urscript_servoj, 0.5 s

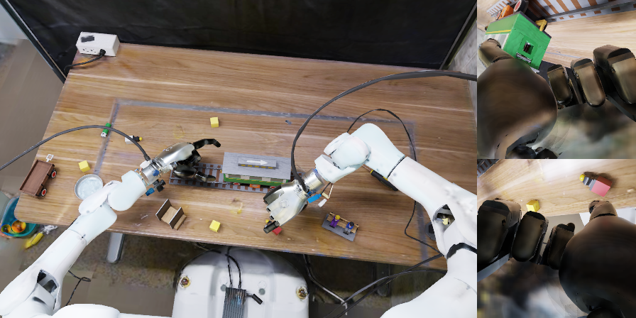R joints 14 -52 -83 -100 -97 67 -49, 347 -78 101, -19 4 -98, 47 -87 -13, 33, tips 35 -136 244, 36 -179 244, 32 -137 144, 51 -142 133, 63 -144 118. L joints 53 52 30 -89 1 -27 -6, 506 121 101, -1 -83 -56, 100 -1 0, 94, tips -54 115 236, -58 226 234, -17 148 143, 1 156 132, 19 161 122. Camera 32 1 1135, 43 4 -90, 9 -100 0
servoj([0.2360, -0.9056, -1.4417, -1.7384, -1.6873, 1.1692, -0.8589]) # right
rq_move(165) # right
set_thumb([0.035, -0.136, 0.244]) # right
set_index([0.036, -0.179, 0.244]) # right
set_middle([0.032, -0.137, 0.144]) # right
set_ring([0.051, -0.142, 0.133]) # right
set_little([0.063, -0.144, 0.118]) # right
servoj([0.9213, 0.9148, 0.5193, -1.5491, 0.0177, -0.4699, -0.1134]) # left
rq_move(0) # left
set_thumb([-0.054, 0.115, 0.236]) # left
set_index([-0.058, 0.226, 0.234]) # left
set_middle([-0.017, 0.148, 0.143]) # left
set_ring([0.001, 0.156, 0.132]) # left
set_little([0.019, 0.161, 0.122]) # left

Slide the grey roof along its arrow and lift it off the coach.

servoj([0.2068, -1.0905, -1.4245, -1.7647, -1.0052, 0.9982, -0.3119]) # right
rq_move(159) # right
servoj([0.9211, 0.9137, 0.5193, -1.5475, 0.0172, -0.4699, -0.1150]) # left
